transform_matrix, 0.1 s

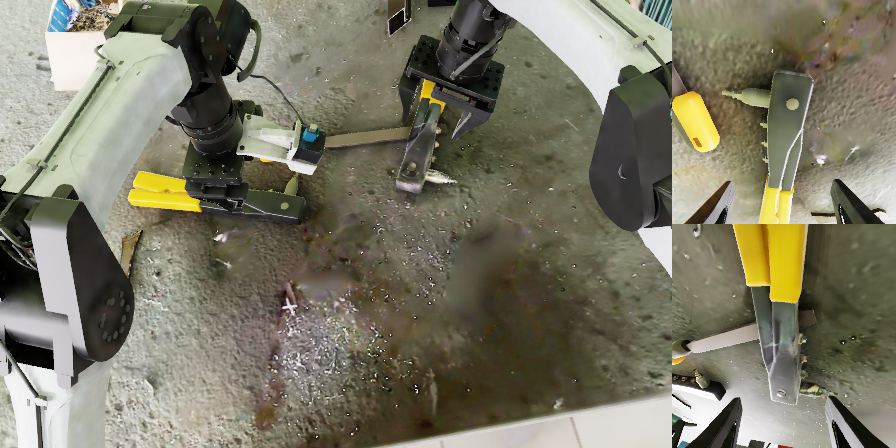R 469 -103 68, -7 35 -94, -47 -84 -28, 62. L 441 140 71, 1 2 -100, -96 27 -1, 71. Camera 3 -3 718, 48 5 -88, -15 -98 -14
right matrix: 0.881 -0.467 -0.070 0.469 -0.418 -0.840 0.346 -0.103 -0.220 -0.276 -0.936 0.068; gripper: 0.062
left matrix: -0.270 -0.963 0.012 0.441 -0.963 0.270 0.017 0.140 -0.020 -0.007 -1.000 0.071; gripper: 0.071

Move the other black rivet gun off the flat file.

right matrix: 0.881 -0.468 -0.069 0.469 -0.419 -0.840 0.346 -0.103 -0.220 -0.276 -0.936 0.068
left matrix: -0.314 -0.949 -0.010 0.438 -0.949 0.314 0.005 0.138 -0.001 0.011 -1.000 0.057; gripper: 0.072
